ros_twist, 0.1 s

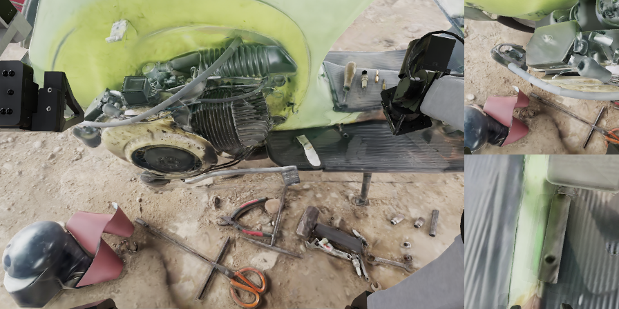R 433 -405 311, 43 -53 -73, -90 -22 -37, 27. L 268 257 506, 45 0 -89, 1 -100 0, 92. Camera 55 0 755, 52 0 -86, 0 -100 0

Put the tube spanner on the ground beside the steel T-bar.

right_twist: {linear: {x: 0.000, y: 0.000, z: 0.000}, angular: {x: 0.00, y: 0.00, z: 0.00}}
right_gripper: {position: 0.027}
left_twist: {linear: {x: 0.000, y: 0.000, z: 0.000}, angular: {x: 0.00, y: 0.00, z: 0.00}}
left_gripper: {position: 0.092}
